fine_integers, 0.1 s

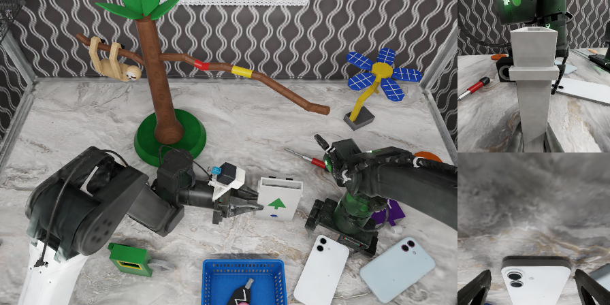R 254 -216 19, -15 8 -99, -48 -88 0, 89. L 329 -62 59, -12 -99 -8, -99 12 0, 20. Camera 0 4 714, 57 0 -82, 0 -100 1
25423,-21602,1866,-29943,7594,2537,8920,32913,-6165,5855,11744,-13217,10914,1990

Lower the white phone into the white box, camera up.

25014,-21706,1351,-29894,7918,2610,8996,32912,-6168,5857,11721,-13230,10916,12
